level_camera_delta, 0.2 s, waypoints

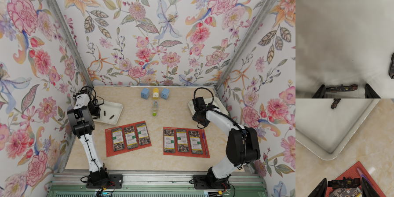R 377 820 463, 33 90 28, 76 -8 -65, 46. L -395 898 538, 2 100 -2, 100 -1 3, 58. Camera 913, 1 78 63, 100 -1 0

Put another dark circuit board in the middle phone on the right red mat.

R464482498511480503494 L494501495501500500499
